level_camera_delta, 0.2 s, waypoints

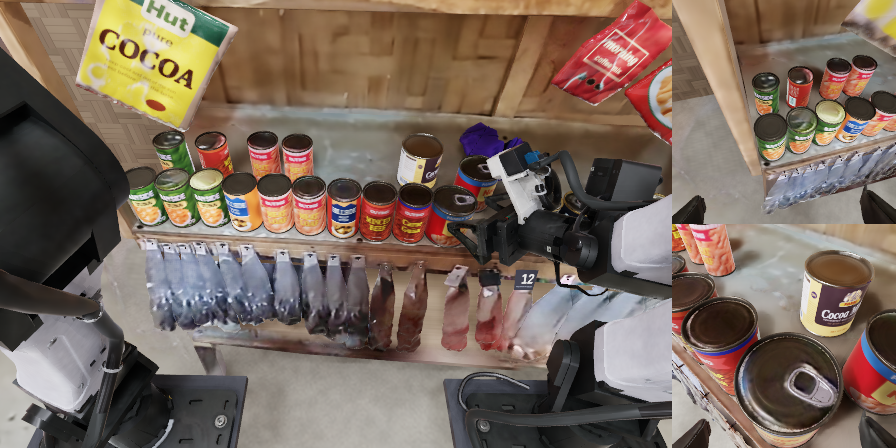R 204 424 405, -55 42 72, 80 1 60, 83. L -337 272 338, 28 48 83, 95 -1 -31, 86. Camera 494, 0 74 67, 100 0 0

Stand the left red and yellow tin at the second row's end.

R493510511497499501501 L500500500500500500501
